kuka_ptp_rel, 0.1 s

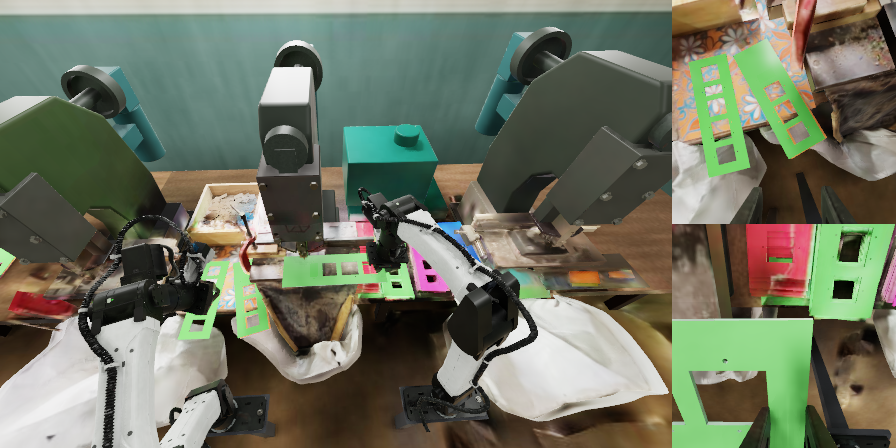R joints 24 101 98 -84 0 23, 301 -145 228, 4 1 -100, 1 -100 -1, 22. L joints 17 57 67 -71 17 27, 225 299 283, 53 -14 -84, -25 -97 0, 36. Camera -88 8 873, 66 -4 -75, -5 -100 0

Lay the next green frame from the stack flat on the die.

R: PTP_REL {A1 -0.03, A2 0.76, A3 0.97, A4 -0.37, A5 -0.06, A6 -0.03}
R: GRIP(0.0)
L: GRIP(36.3)
